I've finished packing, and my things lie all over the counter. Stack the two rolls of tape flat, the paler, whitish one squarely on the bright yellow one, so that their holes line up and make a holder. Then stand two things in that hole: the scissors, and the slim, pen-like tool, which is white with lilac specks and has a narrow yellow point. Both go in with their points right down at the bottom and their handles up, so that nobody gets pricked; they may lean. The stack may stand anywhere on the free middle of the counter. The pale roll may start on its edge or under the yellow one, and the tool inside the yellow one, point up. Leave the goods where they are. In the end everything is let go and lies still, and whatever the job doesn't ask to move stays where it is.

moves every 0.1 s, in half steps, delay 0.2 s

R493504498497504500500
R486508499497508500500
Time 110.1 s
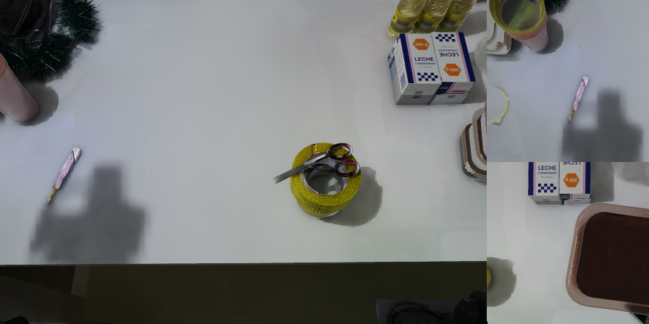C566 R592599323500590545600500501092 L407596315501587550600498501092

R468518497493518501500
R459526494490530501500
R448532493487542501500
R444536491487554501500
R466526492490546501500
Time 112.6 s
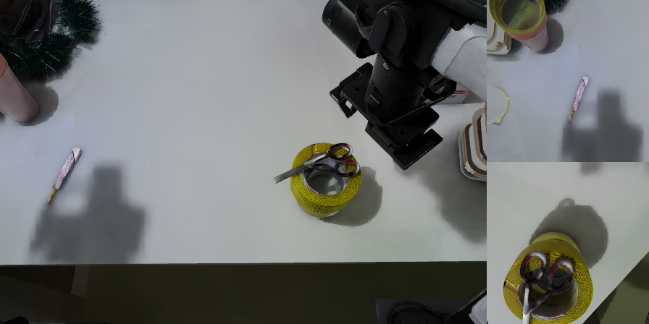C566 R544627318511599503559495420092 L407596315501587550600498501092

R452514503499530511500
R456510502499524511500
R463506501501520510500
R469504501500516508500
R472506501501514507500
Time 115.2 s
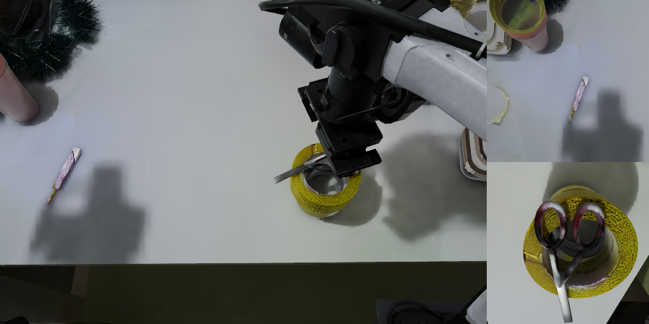C566 R529634318499600498532499405092 L407596315501587550600498501092

R541540498488496535495
R532534493488494535495
R518524490491492529500
R511520488495492521500
R506516489498492515500
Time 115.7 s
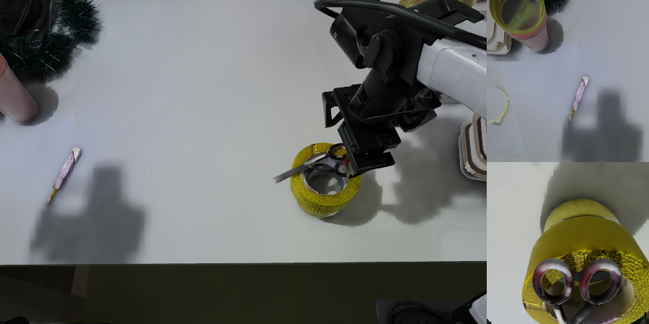C566 R536645321482598491529497404087 L407596315501587550600498501092

R506516489499494511500
R508512491501496507500
R508510491503496506500
R507510493
R509510492
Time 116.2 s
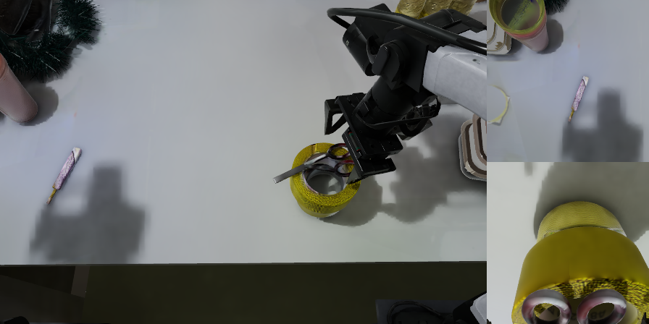C566 R536649321475596489531497405087 L407596315501587550600498501092

R509512492
R509514492
R509514492
R509514492
R509514492
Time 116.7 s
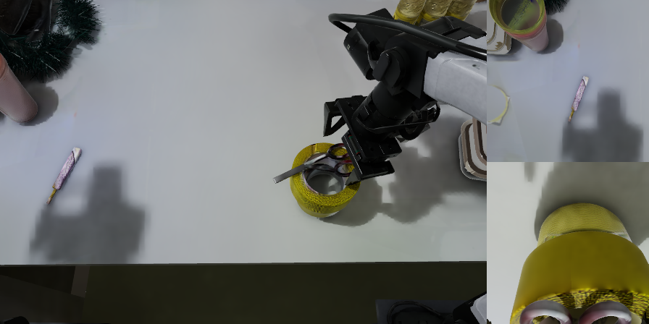C566 R536650321473596490532499405087 L407596315501587550600498501092

R509514492
R509514492
R509514492
R509514492
R509514492
R509514492
R509508492
R509502492
R509502492499498499460
R509502492499498499460
R509504495500498500460
R509504495500498500460
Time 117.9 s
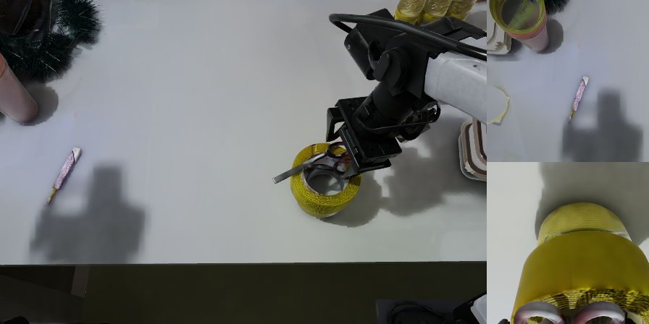C566 R536650320473596490532499405063 L407596315501587550600498501092

R510504493499498499460
R510504493499500499460
R509502495
R506502495
R504502496
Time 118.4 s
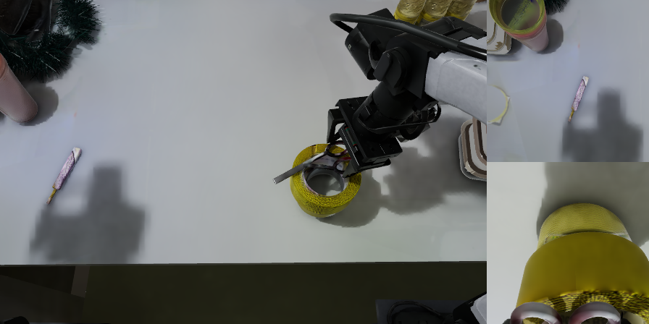C566 R536650320473596490532499405060 L407596315501587550600498501092

R502502496
R502502496
hold
hold
hold
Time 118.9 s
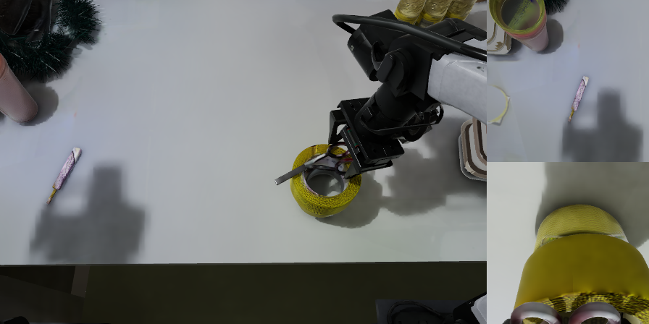C566 R537650320473596490532499405060 L407596315501587550600498501092

R500480500
R501458499
R509432510503490492490
R511408533516478488490
R503428543522480491490
R512452543521474484490
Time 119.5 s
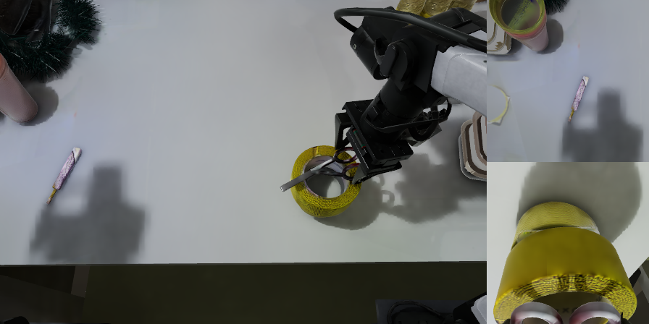C566 R539645317477596484533492406060 L407596315501587550600498501092

R522464537518468476490
R526462544523462472490 L510504499
R527462545526458472490 L521508500499502501500
R529462544527456470490 L548516497
R529464544527456470490 L565520495499502501500
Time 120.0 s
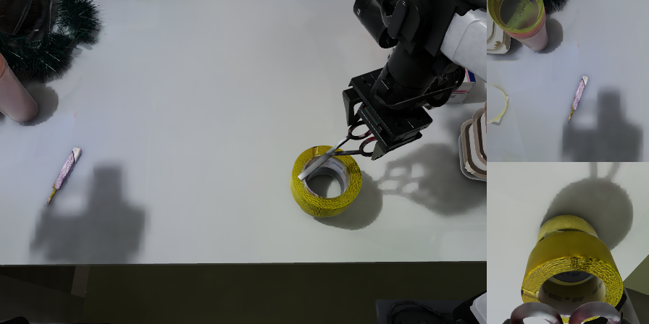C566 R543635322490599490548496412060 L408597315501587549600498500092

R519472536522466477490 L547512493
R517474533520470480490 L544510493500494500494
R517472531521470481490 L554514494501494501494
R517466533522470483490 L571520493500496500500
R511468528518476487490 L543512494501494501500
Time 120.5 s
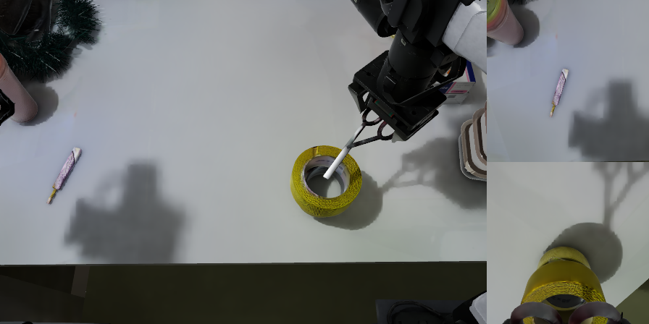C566 R549632326506600501564497424060 L421602315504589546600499494088

R511464528521476487490 L541512495500492500500
R511458530526474487490 L551516497501494501500
R514454531528472486490 L568522495500496500500
R510458526523478490490 L544518498500492500500
R513460523523476490490 L544520501499492501494
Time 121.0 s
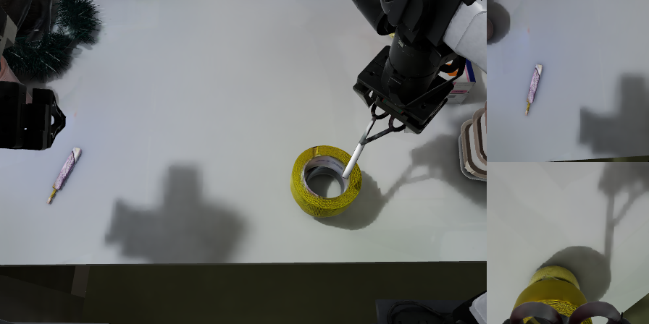C566 R552630329514599508574495433060 L435606313505590544600499490086

R513462526525474489490 L555526502497494500494
R517458525528472486490 L571532501496496501500
R515464519522478488490 L548524503497494500500
R517466519521478487490 L548524503499494501500
R517466522523476487490 L558526502499494501500
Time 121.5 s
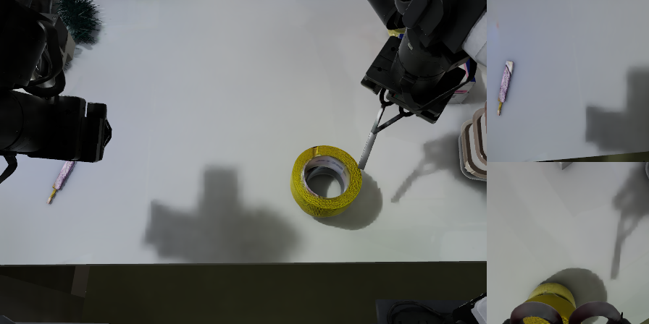C566 R555626332517596522583498444060 L448611312506591541599499488081

R521462524526474487490 L572532500496498501500
R518464517520480490490 L548526503497496503500
R519462518521480487490 L549520504499494501494
R521464524523478487490 L559518503500496500494
R526462525526476487490 L579524504500498500500
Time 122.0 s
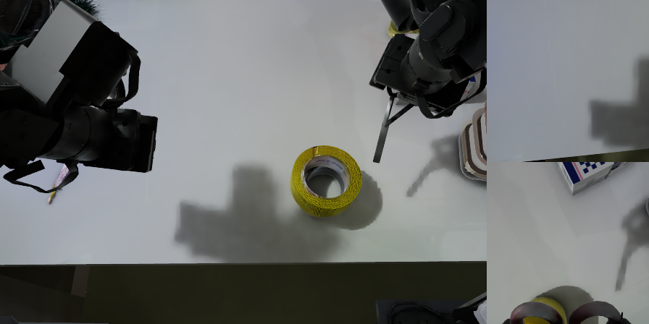C566 R557623335518592534590499456060 L460617311505592538599500486079

R523464517520482490490 L558510507
R522462515520480490490 L559502509504496496500
R522462521523478490490 L567500509506498495500
R524460521525476489490 L584508510504500496500
R519464515519482491490 L562506509
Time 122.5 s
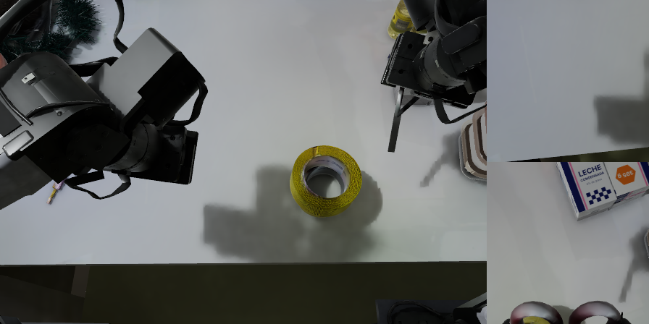C566 R560620338517587547594500467060 L472623310504594534599502484075

R518466514519480491490 L562506509503498497493
R517466519523478493490 L570502510503498495493
R520462520524474494490 L587510508502500496500
R511466512517478495490 L563508508
R505466512517476495490 L565508506502498496500
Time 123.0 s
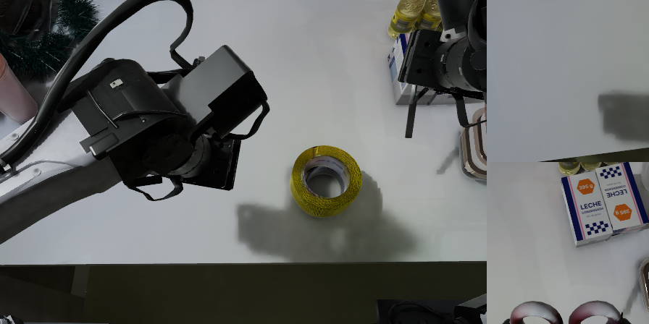C566 R565616341514579560598499478060 L485628309504595532598502481069

R503468516519476497490 L573506507503500495500
R509464516521474497490 L589514503502502496500
R502468511517478498490 L564512502
R498470510514480501490 L559510503500500497494
R495474510513482502490 L558504505502500496494
